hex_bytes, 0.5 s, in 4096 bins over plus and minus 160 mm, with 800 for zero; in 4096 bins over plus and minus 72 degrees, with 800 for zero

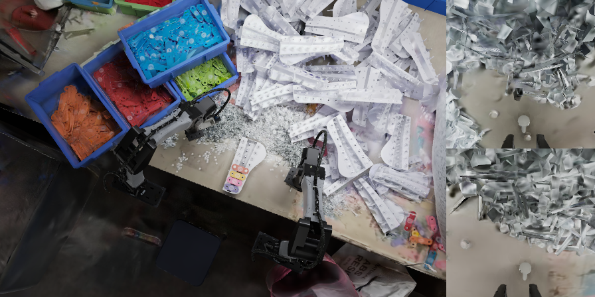R 281 1365 110, -5 100 -5, 88 2 -48, 18. L -122 1367 317, -8 100 -3, 38 0 -93, 18. Camera 1408, 0 98 18, 100 0 0

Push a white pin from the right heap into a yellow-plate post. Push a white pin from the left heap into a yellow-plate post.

80F80582E7F8808801CB97FE7F184A7FC8007F7CD8
